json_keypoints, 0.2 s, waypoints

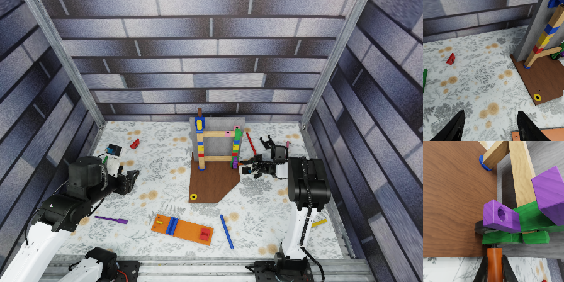R 434 -197 38, 43 79 -44, 70 2 72, 16. L 258 226 262, 79 -25 -57, -30 -95 0, 60. Camera -122 -53 875, 64 0 -77, 0 -100 0
{"right": {"points": [383.0, -292.1, 90.3, 422.0, -197.7, 24.9, 446.8, -197.0, 50.4]}, "left": {"points": [163.9, 255.6, 330.1, 246.1, 187.9, 261.8, 270.2, 264.3, 262.2]}}

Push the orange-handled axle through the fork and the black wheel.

{"right": {"points": [379.6, -287.7, 90.3, 424.5, -193.9, 29.7, 438.6, -193.5, 43.9]}, "left": {"points": [163.9, 255.6, 330.2, 245.9, 187.4, 262.0, 270.5, 264.8, 262.4]}}
